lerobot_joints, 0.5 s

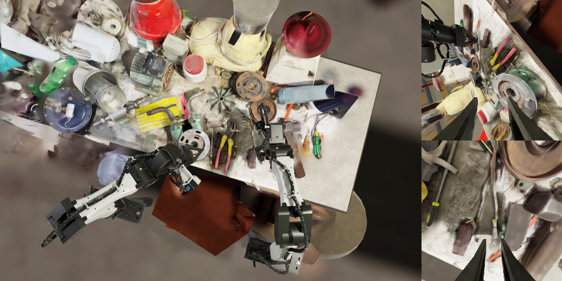R joints 20 112 76 -44 -2 -21, 368 -171 37, 14 9 -99, 65 -76 2, 24. L joints -38 71 43 -15 9 96, 264 75 148, 48 -55 -68, -47 49 -73, 49. Camera 153 -19 1449, 13 4 -99, 29 -96 0
{"right_j1.pos": 19.7, "right_j2.pos": 111.9, "right_j3.pos": 76.0, "right_j4.pos": -44.4, "right_j5.pos": -2.3, "right_j6.pos": -20.8, "right_grip.pos": 26, "left_j1.pos": -37.6, "left_j2.pos": 70.9, "left_j3.pos": 42.6, "left_j4.pos": -15.2, "left_j5.pos": 8.5, "left_j6.pos": 96.0, "left_grip.pos": 52}

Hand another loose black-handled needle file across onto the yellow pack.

{"right_j1.pos": 19.8, "right_j2.pos": 117.3, "right_j3.pos": 78.5, "right_j4.pos": -45.0, "right_j5.pos": -2.5, "right_j6.pos": -21.2, "right_grip.pos": 27, "left_j1.pos": -37.6, "left_j2.pos": 70.9, "left_j3.pos": 42.6, "left_j4.pos": -15.2, "left_j5.pos": 8.5, "left_j6.pos": 96.0, "left_grip.pos": 53}
